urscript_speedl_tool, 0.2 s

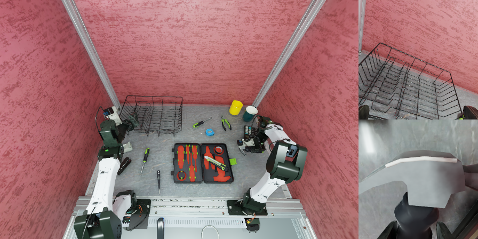R 466 829 423, 1 100 0, 2 -1 100, 43. L -269 586 483, 5 21 98, 90 -43 5, 99. Camera 898, 1 78 62, 100 -1 0

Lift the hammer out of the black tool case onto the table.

speedl(in_tool([0.001, 0.000, 0.010, 0.00, 0.00, 0.00]), a=5) # right
rq_move(255) # right
speedl(in_tool([0.000, 0.000, 0.000, 0.00, 0.00, 0.00]), a=5) # left
rq_move(0) # left
